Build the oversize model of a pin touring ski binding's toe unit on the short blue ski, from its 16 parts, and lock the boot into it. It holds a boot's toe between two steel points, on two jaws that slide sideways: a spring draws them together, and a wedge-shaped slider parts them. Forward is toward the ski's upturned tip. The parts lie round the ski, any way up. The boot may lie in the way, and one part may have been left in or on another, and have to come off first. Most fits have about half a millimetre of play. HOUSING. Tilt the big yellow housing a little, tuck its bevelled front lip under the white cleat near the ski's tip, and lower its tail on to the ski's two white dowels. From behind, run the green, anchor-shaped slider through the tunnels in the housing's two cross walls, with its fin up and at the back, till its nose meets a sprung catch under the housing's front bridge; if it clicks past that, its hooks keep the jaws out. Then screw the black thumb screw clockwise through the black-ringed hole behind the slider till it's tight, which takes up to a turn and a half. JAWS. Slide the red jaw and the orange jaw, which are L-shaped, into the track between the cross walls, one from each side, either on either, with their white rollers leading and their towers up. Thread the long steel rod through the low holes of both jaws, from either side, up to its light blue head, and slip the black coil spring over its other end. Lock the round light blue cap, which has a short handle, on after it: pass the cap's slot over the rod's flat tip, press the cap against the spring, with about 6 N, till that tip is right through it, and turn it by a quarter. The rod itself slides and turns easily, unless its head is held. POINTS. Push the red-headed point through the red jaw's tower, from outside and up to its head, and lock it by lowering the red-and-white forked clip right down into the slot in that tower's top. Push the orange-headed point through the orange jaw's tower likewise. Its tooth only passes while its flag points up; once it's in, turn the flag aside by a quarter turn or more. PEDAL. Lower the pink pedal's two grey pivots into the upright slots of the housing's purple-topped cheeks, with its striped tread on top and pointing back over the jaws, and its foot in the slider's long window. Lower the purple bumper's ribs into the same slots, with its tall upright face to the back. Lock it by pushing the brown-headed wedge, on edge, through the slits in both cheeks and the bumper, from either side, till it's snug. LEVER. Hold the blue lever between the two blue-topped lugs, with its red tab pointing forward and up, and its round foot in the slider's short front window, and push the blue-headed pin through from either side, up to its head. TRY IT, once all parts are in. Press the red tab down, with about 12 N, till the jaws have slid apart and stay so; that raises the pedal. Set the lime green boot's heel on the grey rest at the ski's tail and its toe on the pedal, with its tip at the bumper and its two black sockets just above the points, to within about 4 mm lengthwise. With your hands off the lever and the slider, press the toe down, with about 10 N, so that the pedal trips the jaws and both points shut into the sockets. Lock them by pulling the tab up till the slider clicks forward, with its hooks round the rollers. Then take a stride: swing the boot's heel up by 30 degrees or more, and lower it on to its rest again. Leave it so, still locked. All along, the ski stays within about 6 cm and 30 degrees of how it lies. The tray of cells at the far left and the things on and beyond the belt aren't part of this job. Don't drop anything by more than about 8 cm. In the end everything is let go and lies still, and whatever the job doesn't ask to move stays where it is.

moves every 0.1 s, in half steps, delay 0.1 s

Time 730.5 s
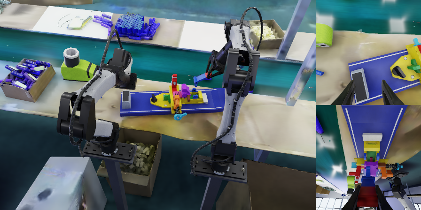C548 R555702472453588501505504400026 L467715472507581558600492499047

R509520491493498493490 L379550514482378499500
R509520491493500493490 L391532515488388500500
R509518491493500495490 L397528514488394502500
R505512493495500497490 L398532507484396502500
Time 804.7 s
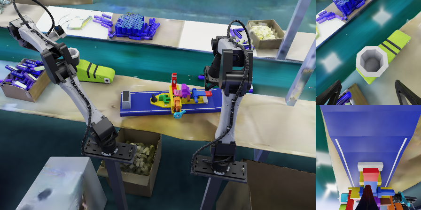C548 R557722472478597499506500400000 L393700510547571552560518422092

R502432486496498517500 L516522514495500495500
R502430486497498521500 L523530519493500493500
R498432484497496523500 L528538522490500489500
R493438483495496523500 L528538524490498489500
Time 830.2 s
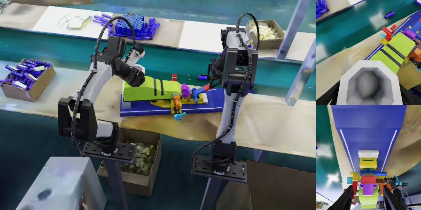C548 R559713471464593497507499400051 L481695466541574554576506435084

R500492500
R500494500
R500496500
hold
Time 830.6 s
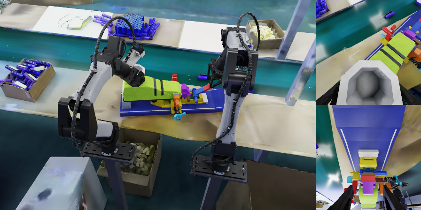C548 R559712470465593498507500400051 L481695466541574554576506435084

hold
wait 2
R498510500
R496520501
R494528499
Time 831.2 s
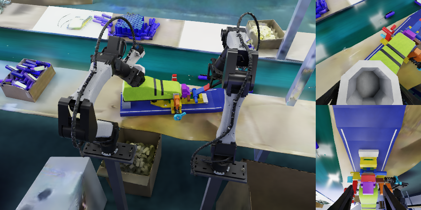C548 R559713470464593498507500400051 L481695466541574554576506435084

R490530502
R491528505
R487526508
R487520508
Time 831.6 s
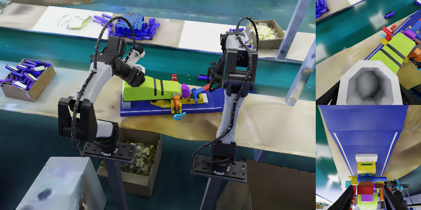C548 R558718470464593497505499400051 L481695466541574554576506435084

R485516506
R489510506
R488508504
R490506503
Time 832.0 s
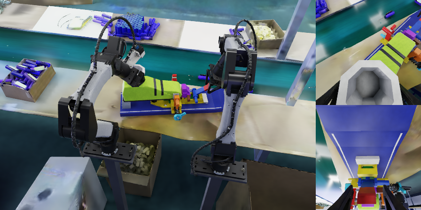C548 R558720470465594498505500400051 L481695466541574554576506435084

R490504502
R492502501
R492502499
R492500499
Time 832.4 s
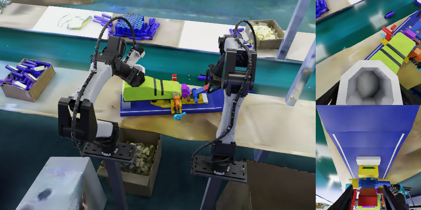C548 R558720470465594499505501400051 L481695466541574554576506435084

R492502499
R496500499
hold
hold
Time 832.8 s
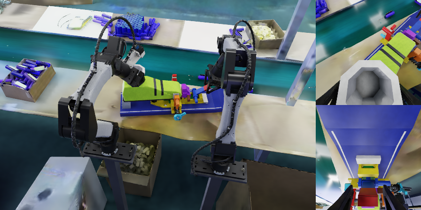C548 R557720470465594498506501400051 L481695466541574554576506435084

R500500500500502500460
R500500500500502500460
R500500500500502500468
R500500500500500500475
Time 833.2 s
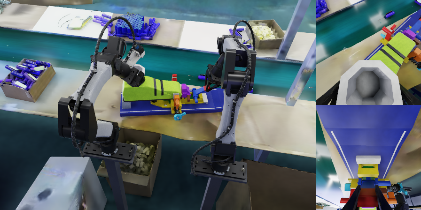C548 R557720470465594498506500400025 L481695466541574554576506435084

R500500500500500500475
R500500500500500500475
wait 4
R494492501501500492490
R488486500502500484490
R482482501504500475490
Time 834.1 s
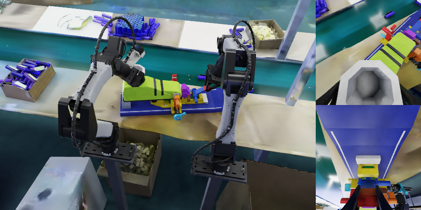C548 R556720470467595499506501400026 L481695466541574554576506435084

R480480501504500473490
R474480502504500475490
R470478503503500477490
R468480503502498475490
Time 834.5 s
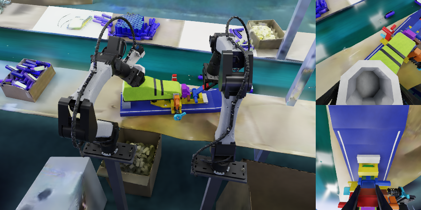C548 R555718470486599501506502400026 L481695466541574554576506435084

R468480503502500475490
R466482503502500475490
R466484503505500477490
R470488503502498488490
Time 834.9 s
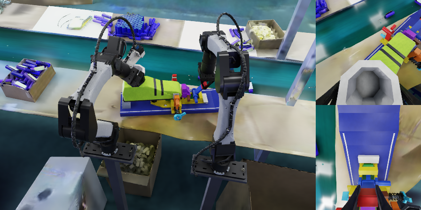C548 R553716470502600502506502400026 L481695466541574554576506435084

R474492504
R476494504
R476494504501498506490
R476494504501498506490
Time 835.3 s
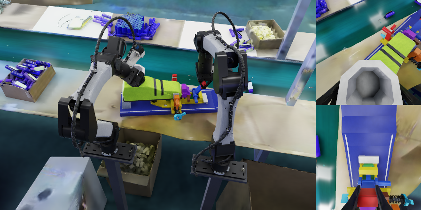C548 R553716470506600502506502400026 L481695466541574554576506435084

R476494504501498506490
R476494504501498506490
R479494505501498506490
R488496502501498504490
R500500500500500500490
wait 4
R498500500500500500514
R498500500500500500514
R498500500500500500512
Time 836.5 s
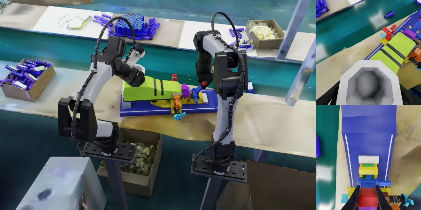C548 R551716470504600502507502400038 L481695466541574554576506435084

R512500500
R521498503501502494500
R519500503501502494500
R516498502501502494500
R516498502501502494500
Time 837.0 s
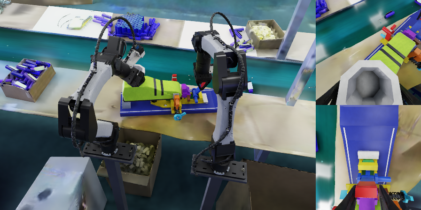C548 R550716470503600502507502400038 L481695466541574554576506435084

R512500502
R508500501
hold
hold
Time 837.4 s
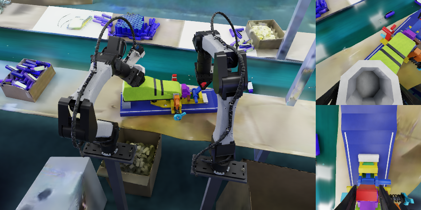C548 R552716470506600502506502400038 L481695466541574554576506435084

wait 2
R498488498
R498474498
R497460496500498502500
R499454494502494502500
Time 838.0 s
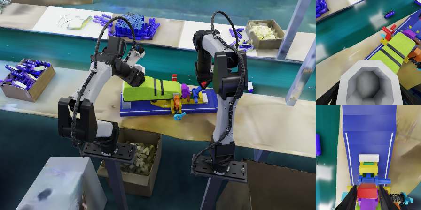C548 R552713471506600503506503400038 L481695466541574554576506435084

R510458484506482501500
R519462479510470500500
R529470475514462500500
R533484475516458500500
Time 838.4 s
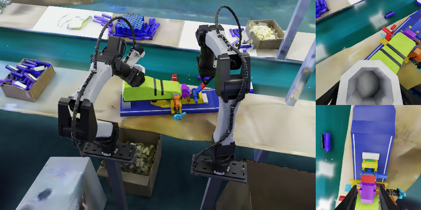C548 R555705468505599510515509402038 L481695466541574554576506435084

R539494478520448501500
R544496483525440502500
R556490481533422503500
R562482480543406504500
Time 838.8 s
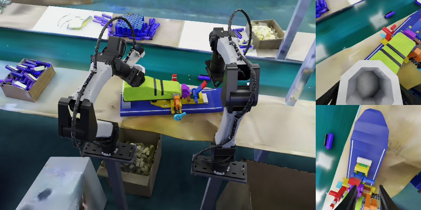C548 R565704461502598520536518409038 L481695466541574554576506435084

R562480480547398505500
R556478485549392505500
R540480494547396503500
R528486498545400503500
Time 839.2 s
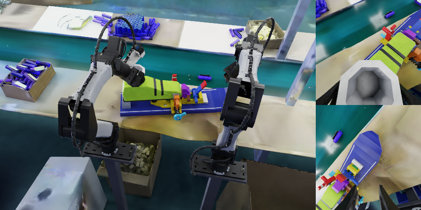C548 R581700454490592537566534433038 L481695466541574554576506435084

R514486498541410504500
R506488497537420504500
R498492500529434508500
R495490507526446508500
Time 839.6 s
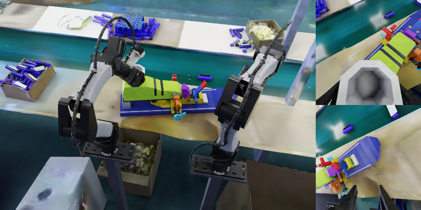C548 R587699451476587544583542463038 L481695466541574554576506435084

R488486514522460509500
R484488517517472507500
R482490517513482508500
R484494517510488511500
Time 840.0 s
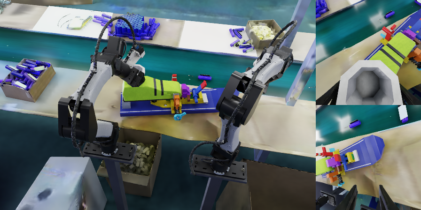C548 R587698450471584545587543477038 L481695466541574554576506435084

R486494516510492511500
R487494518510492511500
R490494516507494509500
R494494513505496507500
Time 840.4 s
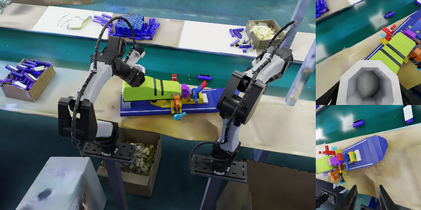C548 R586698451467582546587546481038 L481695466541574554576506435084

R497496509
R496498503
hold
hold
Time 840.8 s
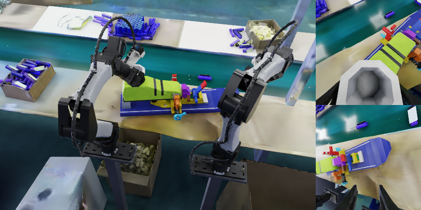C548 R585697453464581547586548483038 L481695466541574554576506435084

hold
hold
L500500500500500500460
L500500500500500500460
L500500500500500500460
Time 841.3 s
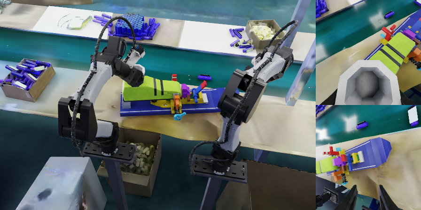C548 R585697453464581547586548483038 L481695466541574554576506435067

L500500500500500500460
L500500500500500500460
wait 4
L504492499501500506490
L508486499500500510490
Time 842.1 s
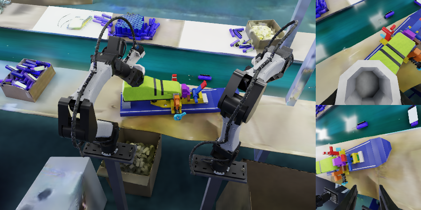C548 R585697453464581547586548483038 L481695466541574554576506435067

L512478500498500516490
L510474498497498519490
L510474497497498521490
L507476495497496519490
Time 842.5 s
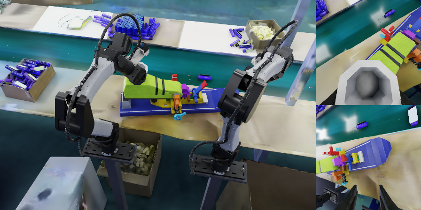C548 R585697453464581547586548483038 L484692467535577554574512434067

L507478495497496519490
L507478495497496519490
L509478495497496519490
L510478497497496519490
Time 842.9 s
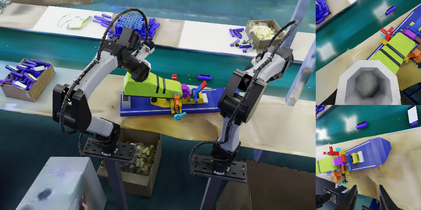C548 R585697452465581547586548482038 L487689467528580553572519434067

L510478497497496519490
L510478497497496519490
L509478495497496521490
L509478495497496521490
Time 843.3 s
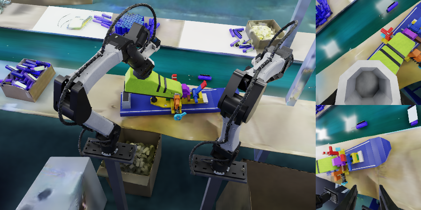C548 R585697452465581547586548482038 L490685467521582553570525433067

L509480495497496519490
L509480495497496519490
L512480496497496519490
L512480496499496520490
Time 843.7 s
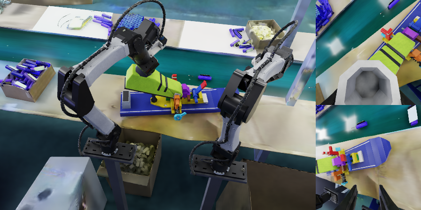C548 R585697452465581547586548482038 L493682467513584552568531433067

L512480496499496520490
L512482496499496518490
L512482496497496519490
L514482496499496518490
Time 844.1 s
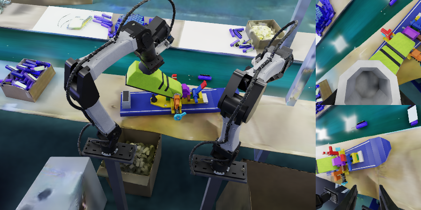C548 R585697452465581547586548482038 L497680467505585552564537433067

L516482496499496518490
L515482494499496518490
L514484496499496518490
L512486496498496516490
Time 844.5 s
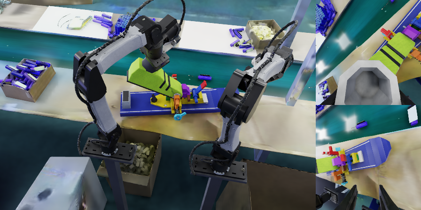C548 R585697452465581547586548482038 L500677467497585552560543433067

L507488495498496514490
L505488495498496512490
L507488495498496512490
L507488495500496512490
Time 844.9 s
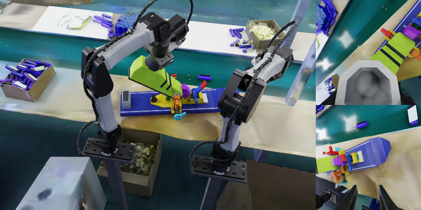C548 R585697452465581547586548482038 L503676468492585551558546433067

L503490493500496510490
L497492494499496506490
L495494495
L493494495
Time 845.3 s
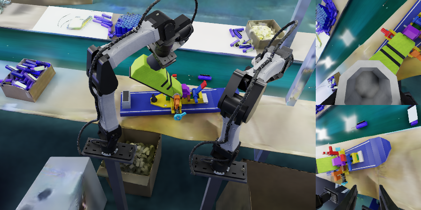C548 R585697452465581547586548482038 L504676467489585551557548433067

L493494495
L495494495
L495496495
L495496497
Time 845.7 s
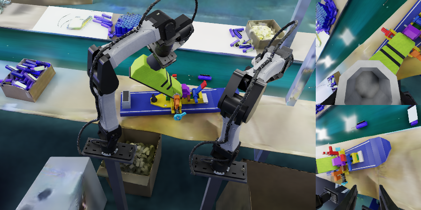C548 R585697452465581547586548482038 L504675467488585551558548434067

L495496497
L498496498
L498496498
hold
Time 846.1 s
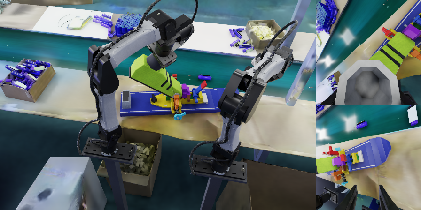C548 R585697452465581547586548482038 L504675467487585551558548434067

hold
L490502500501502496490
L482508499502502490490
L471512498502502484490
L469514497501502480490
L472514500501504478490
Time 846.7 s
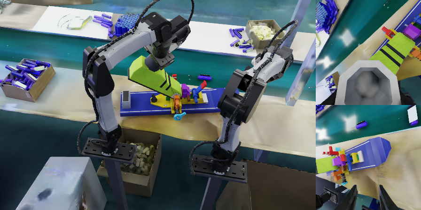C548 R585697452465581547586548482038 L500677466493585552562544435067

L474516500501504478490
L476516500501506480490
L476516502501506480490
L476518500501506480490
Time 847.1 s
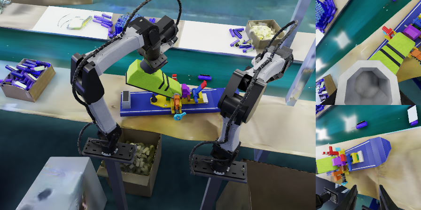C548 R585697452465581547586548482038 L496679466501586552566538435067

L475520498501506480490
L475520498503506481490
L478520499503508481490
L478522499503508481490
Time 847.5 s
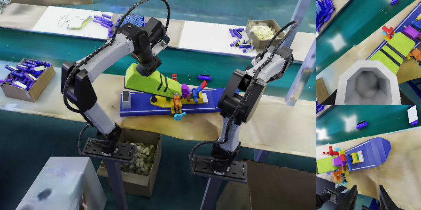C548 R585697452465581547586548482038 L492682466510585552570531436067

L478522499503508481490
L480522499503508481490
L480522501503506481490
L484522502503506481490
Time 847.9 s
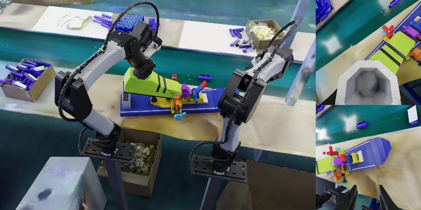C548 R585697452465581547586548482038 L488686466520583552573522436067

L486520502505508481490
L486520502506508483490
L488520502506508483490
L488522504507506481490
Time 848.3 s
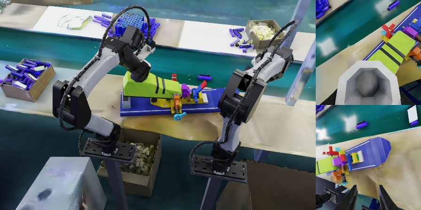C548 R585697452465581547586548482038 L485689465526582551575517436067

L488522504507506481490
L490520503507506483490
L497512507506508487490
L499510506506508489490
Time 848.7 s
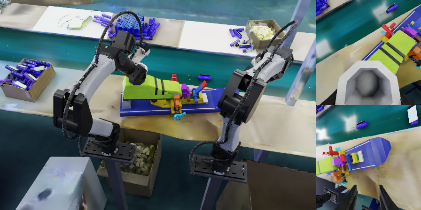C548 R585697452465581547586548482038 L482693465533579552576510436067

L497512507506506489490
L497514505508506487490
L497514505508506487490
L497514507508506489490
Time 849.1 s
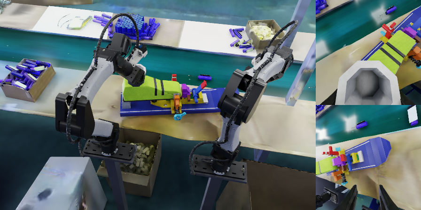C548 R585697452465581547586548482038 L481695465537577552577507436067

L499508506507506491490
L503504506507506495490
L503504508507506495490
L503504508507506495490
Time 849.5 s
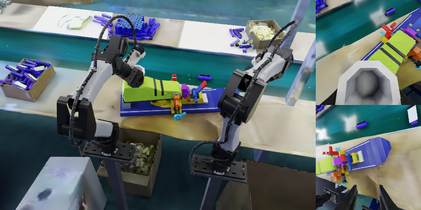C548 R585697452465581547586548482038 L481695465538576552577505436067

L503504508507506495490
L503504508506506497490
L505504507506506497490
L503504508506506497490
L504504512506508497490
L505504517506512497490
L507504517506512497490
L506504513506512499490
L505504507506512499490
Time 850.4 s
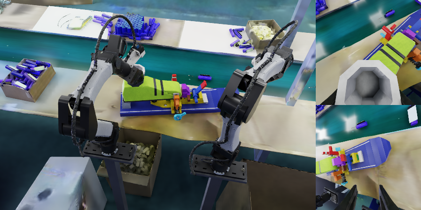C548 R585697452465581547586548482038 L481695466540575552576504435067

L505504505504510499490
L505504503504508499490
L505504503504506499490
L505504503504506499490
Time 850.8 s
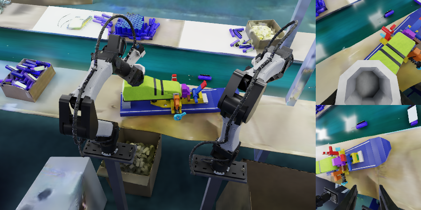C548 R585697452465581547586548482038 L481695467541575552575505434067

L505504503502506500490
L504504501
L504504499
L502504498
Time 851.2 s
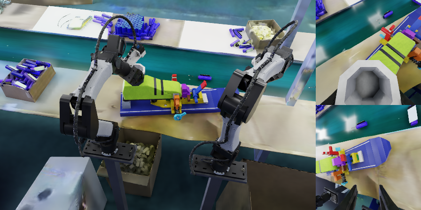C548 R585697452465581547586548482038 L481695467542574553573507432067

L502504498
L502504498
L502504498
L500502498
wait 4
L500502498498500500523
L500502498500500502523
